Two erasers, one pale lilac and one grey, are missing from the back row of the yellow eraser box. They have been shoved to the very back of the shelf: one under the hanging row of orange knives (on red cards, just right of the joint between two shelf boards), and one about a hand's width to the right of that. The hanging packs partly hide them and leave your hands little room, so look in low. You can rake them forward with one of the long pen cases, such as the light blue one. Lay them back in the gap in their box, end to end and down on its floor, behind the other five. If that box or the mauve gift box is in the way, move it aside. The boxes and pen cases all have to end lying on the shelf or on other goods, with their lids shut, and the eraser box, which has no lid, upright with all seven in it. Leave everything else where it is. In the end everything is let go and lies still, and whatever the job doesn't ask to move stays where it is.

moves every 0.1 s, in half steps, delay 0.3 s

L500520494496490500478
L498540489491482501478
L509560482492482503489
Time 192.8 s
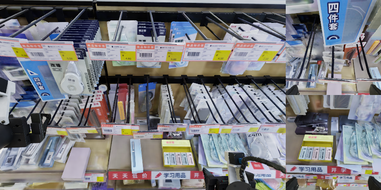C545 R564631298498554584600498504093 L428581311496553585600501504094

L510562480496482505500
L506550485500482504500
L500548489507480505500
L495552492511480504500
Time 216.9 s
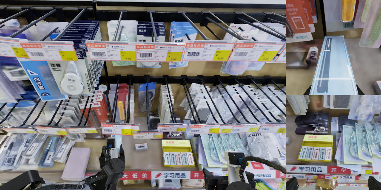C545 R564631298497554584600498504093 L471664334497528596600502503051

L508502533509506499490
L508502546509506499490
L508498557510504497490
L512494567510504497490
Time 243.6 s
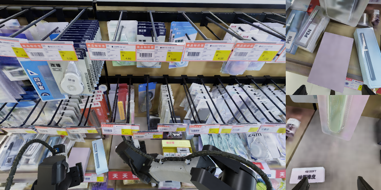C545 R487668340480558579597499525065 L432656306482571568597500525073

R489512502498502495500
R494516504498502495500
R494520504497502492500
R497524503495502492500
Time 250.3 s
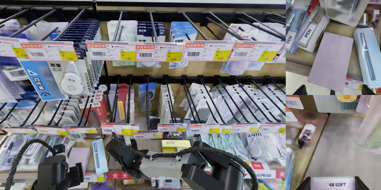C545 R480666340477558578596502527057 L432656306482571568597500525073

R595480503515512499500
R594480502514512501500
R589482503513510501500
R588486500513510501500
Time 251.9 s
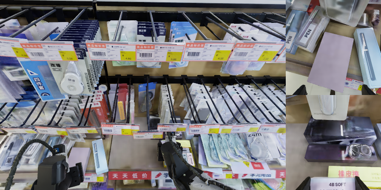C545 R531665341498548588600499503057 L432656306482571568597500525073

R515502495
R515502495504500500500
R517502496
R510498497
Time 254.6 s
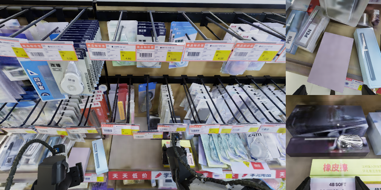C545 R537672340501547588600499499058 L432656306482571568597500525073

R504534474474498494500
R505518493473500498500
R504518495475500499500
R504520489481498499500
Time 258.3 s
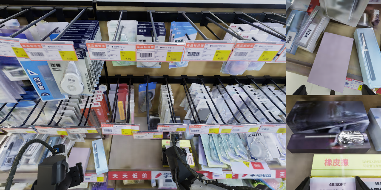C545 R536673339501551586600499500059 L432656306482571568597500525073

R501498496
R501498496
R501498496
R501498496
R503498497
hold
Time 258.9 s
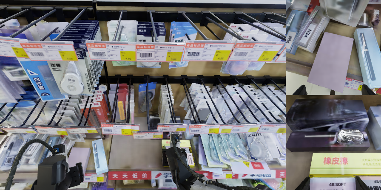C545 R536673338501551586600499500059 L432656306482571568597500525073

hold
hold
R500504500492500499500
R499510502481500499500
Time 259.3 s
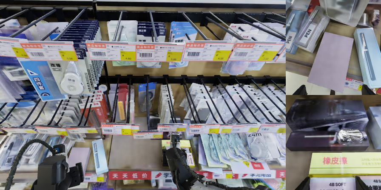C545 R536673338501550586600499499059 L432656306482571568597500525073

R499514504477500499500
R495512502480500501500
R495510502489500502500
R495506502492500503500
R495506502492500503500
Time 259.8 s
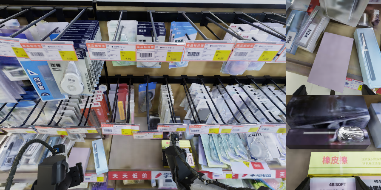C545 R536674338502555583600497500059 L432656306482571568597500525073

R495504502494500504500
R495504502495500502500
R495502502495500502500
R495502502495500502500
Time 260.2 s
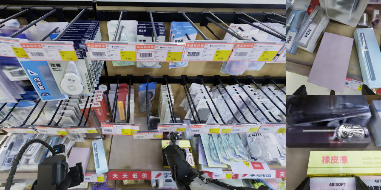C545 R536675338502557582600497500059 L432656306482571568597500525073

R497502503495500502500
R497502503495500502500
R495502502495500502500
R495504502495500502500
R495502502495500502500
R497502503494500504514
R497502503495500502506
R494502504
R496498505
R495498507
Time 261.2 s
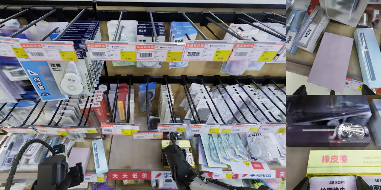C545 R536675338502558582600497500066 L432656306482571568597500525073

R495498507
R495498507
R502502494490500498500
R511506483483502495500
R511488472483500495500
R511466466486500497500
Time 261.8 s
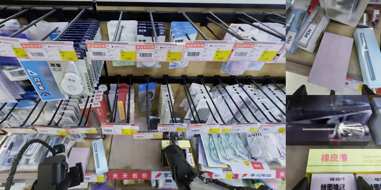C545 R537676337502558581600496500065 L432656306482571568597500525073

R516460453485500501500
R523466440478500500500
R528482429473500498500
R526492427469500497500
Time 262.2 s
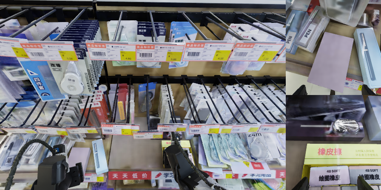C545 R539672334504561579600495500065 L432656306482571568597500525073

R524500434469500497500
R517474445481500504500
R514448454492500510500
R509452467496500509500
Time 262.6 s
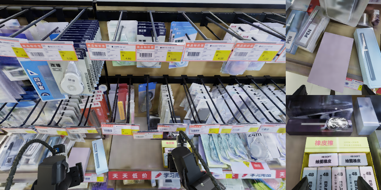C545 R542666326503565576600495499065 L432656306482571568597500525073

R504468480497500507500
R499498485490498503500
R500502489491500501500
R496496494495500502500
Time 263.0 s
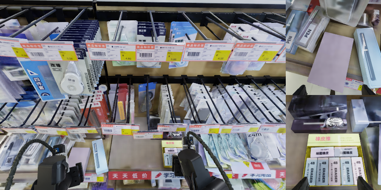C545 R544659321501565576600499500065 L432656306482571568597500525073

R497494497
R498492499
R498492499
R498492499
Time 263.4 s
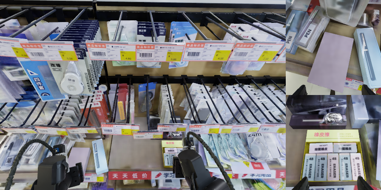C545 R545660320501567574600498500065 L432656306482571568597500525073

R498492499
R498492499
R497490501
R496490500
R496492500
R496494500
R497494501
R497494501
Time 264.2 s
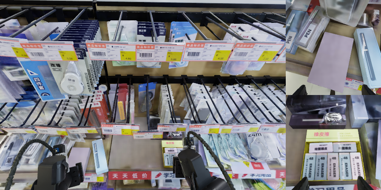C545 R545659319502568574600498500065 L432656306482571568597500525073

R497494501
R496494500
R496494500
R497494501
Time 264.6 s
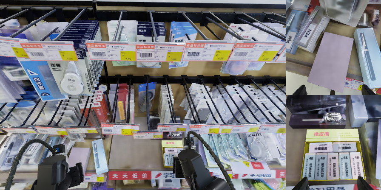C545 R545660319502568573600498499065 L432656306482571568597500525073

R497494501
R497494501
R496494500
R497496501
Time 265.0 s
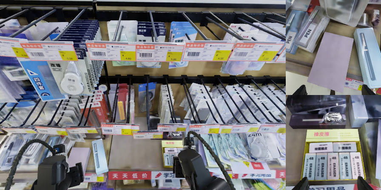C545 R545659319502568573600498499065 L432656306482571568597500525073

R497496501
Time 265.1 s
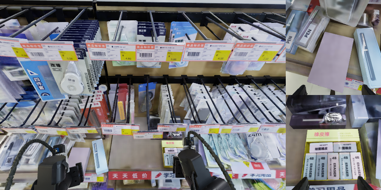C545 R545659319501568573600499499065 L432656306482571568597500525073

done
